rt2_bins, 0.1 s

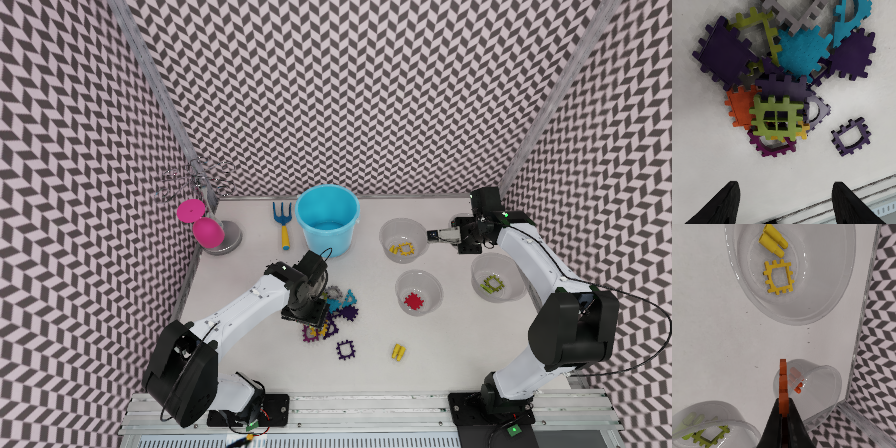R 411 -268 170, 46 13 -88, 89 2 46, 4. L 201 151 97, 1 -16 -99, -32 -94 14, 66. Camera -103 74 892, 63 1 -78, 0 -100 -1

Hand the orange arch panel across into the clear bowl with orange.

0 142 114 128 124 138 117 255 128 128 128 128 128 128 72
